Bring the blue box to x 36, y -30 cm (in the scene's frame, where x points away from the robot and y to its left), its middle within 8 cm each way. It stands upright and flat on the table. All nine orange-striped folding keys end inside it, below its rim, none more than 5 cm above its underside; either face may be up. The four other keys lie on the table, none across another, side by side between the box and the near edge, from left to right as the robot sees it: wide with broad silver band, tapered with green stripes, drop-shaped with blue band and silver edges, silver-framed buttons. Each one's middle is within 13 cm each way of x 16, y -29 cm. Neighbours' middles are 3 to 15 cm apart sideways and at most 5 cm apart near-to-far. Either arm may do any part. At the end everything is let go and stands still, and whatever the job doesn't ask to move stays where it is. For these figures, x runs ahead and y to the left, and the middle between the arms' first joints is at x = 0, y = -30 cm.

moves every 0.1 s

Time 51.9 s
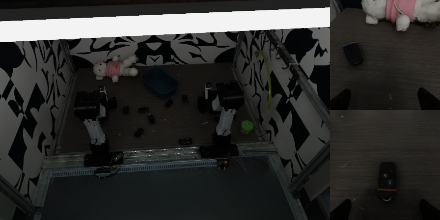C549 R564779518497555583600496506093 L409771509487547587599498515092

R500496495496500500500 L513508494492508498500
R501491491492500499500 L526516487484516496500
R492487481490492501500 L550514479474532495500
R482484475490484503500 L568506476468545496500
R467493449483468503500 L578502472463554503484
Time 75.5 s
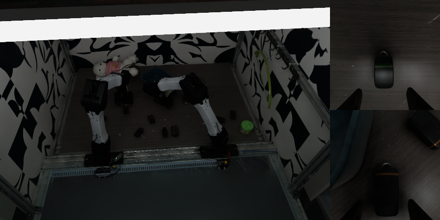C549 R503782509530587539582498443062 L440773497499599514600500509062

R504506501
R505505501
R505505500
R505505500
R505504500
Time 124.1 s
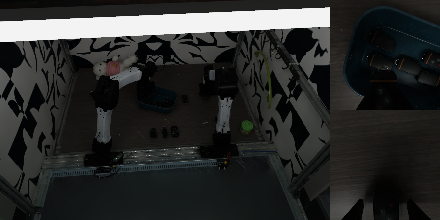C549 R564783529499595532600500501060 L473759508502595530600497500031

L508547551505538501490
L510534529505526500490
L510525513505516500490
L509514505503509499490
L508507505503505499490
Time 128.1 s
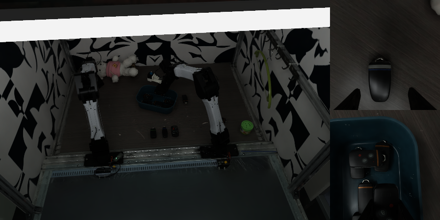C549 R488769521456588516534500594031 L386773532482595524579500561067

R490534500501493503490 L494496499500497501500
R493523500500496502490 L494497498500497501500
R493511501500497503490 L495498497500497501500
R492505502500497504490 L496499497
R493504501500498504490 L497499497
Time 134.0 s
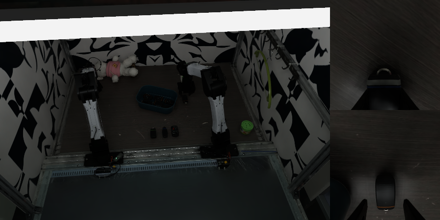C549 R531777522499599515599499513050 L384783531482596523580501561038

R497523503 L506468492499501500490
R499520501500498500500 L512461490502502501490
R498510502 L528466477504506501490
R497503504501498501500 L544471466507509502490
R497500504502498501500 L559483451505512501490
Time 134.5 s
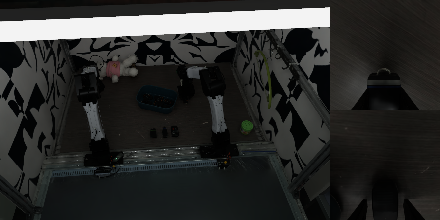C549 R531783521499599514599499513050 L390775524482596523582501558038

R498500503 L564490447504514501490
R498500503 L562492447504513501490
R499501502 L560493446504512501490
R499500501 L558493445504511501490
R499501501 L557494443503511501490
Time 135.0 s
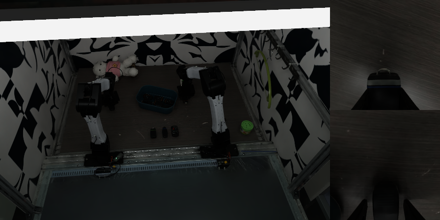C549 R531784522499599515599499514050 L417774499487596525592502538038

R499500500 L556496442503510501490
L555498440502509502490
L554500438501508502490
L553501437500507502490
L553501439501506500490
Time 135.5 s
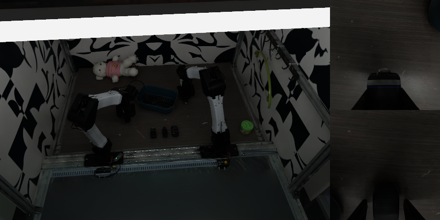C549 R531784522498599515599499515050 L447772474494595531599502514038

L553501441501505499490
L545509450502503498490
L538517460502500497490
L518524476501496499490
L505528488501495500490
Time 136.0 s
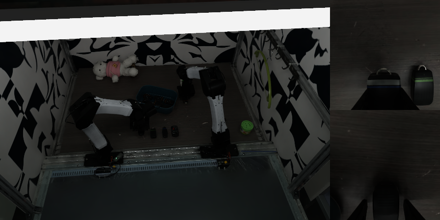C549 R531784522498599515599499515050 L466776456500595531600500503038

L496520496501495501490
L494513498501496501490
L495508500
L495509499
L493510498
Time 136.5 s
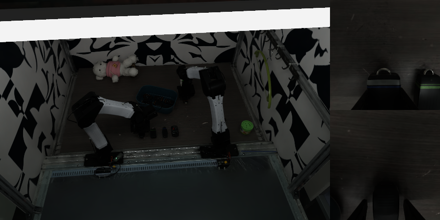C549 R531784522498599515599499515050 L466780456499595531600499506038

L492510497
L492507498501499503528
L493506498501499503528
L493505498501500502525
L494505497
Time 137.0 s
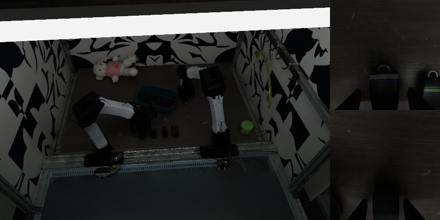C549 R531784522498599515599499515050 L466781456499595532600499507065

L493505497
L494503497
L497501499
hold
hold
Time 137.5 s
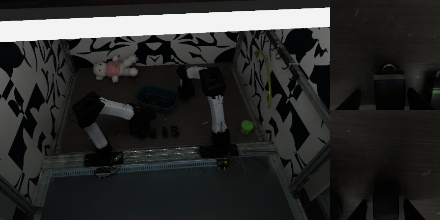C549 R531784522498599515599499515050 L464782455497595532600501507065

hold
R500499500500500500460 L495489497498500502500
R500499500500500500460 L491479495497500504500
R500499500500500500468 L486458497496500504500
R500499500500500500470 L482441501495500503500
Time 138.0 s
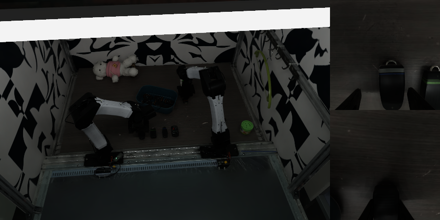C549 R531784522498599515599499515031 L463775455497595532600501507065

R501488496498500500470 L470444514493501500500
R503478492496500499470 L457457524491502498500
R505455488494500498490 L441480530489504499500
R504433488495500498490 L439493532489508499500
R489419490499506499490 L441497533489511499500
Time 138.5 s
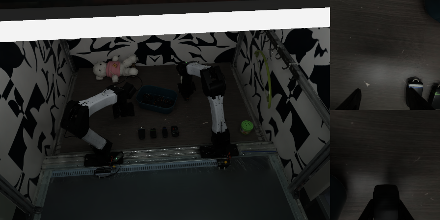C549 R531774520501600509599498514031 L441762468496597525598500518065

R477417488502511499490 L446496535491513498500
R453442481504522499490 L461496529493514498500
R435468473504529499490 L474498522495514499500
R431504473503533501490 L491498512497513498500
R435531480502535503490 L501497507499510498500
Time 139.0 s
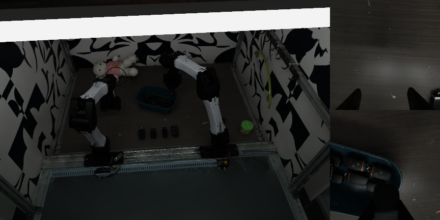C549 R510754514500599517600501497031 L425761477496598518599502512065

R461552491501530501490 L504497504499506497500
R480558502502523501490 L504497504500504497500
R497548505502515499490 L504497504500503497500
R502536506502509499490 L503497504500502497500
R501521507503505499490 L503497504
